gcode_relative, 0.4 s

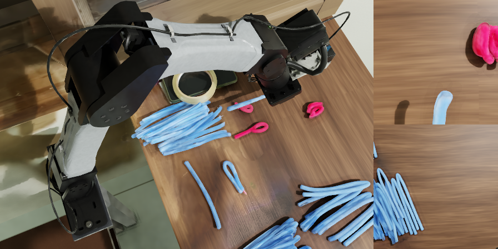R 280 -272 313, 48 -3 -88, -3 -100 1, 92. L 470 238 61, 39 -3 -92, -4 -100 1, 4. Camera 154 4 758, 13 32 -94, 92 -38 0

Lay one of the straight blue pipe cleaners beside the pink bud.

T2 G91 G1 X46.5 Y12.3 Z-1.9 A0.3 B0.9 C1.1 S0.0
